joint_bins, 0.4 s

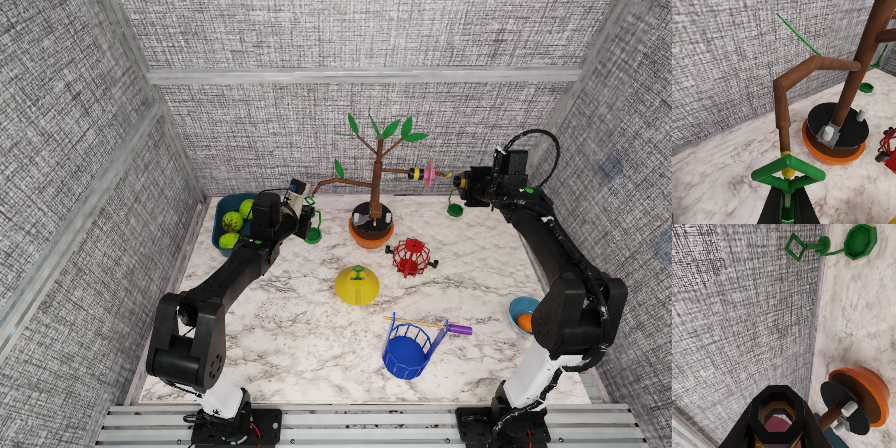R joints 0 104 97 -27 -10 93, 533 -272 278, 82 18 -54, -55 4 -83, 31. L joints -12 93 64 8 18 7, 473 146 237, 80 -49 -34, -53 -85 -1, 7. Camera -123 70 887, 64 0 -77, 0 -100 -1

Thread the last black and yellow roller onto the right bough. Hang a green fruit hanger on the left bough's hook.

128 128 128 128 127 127 0 127 129 128 130 127 128 0
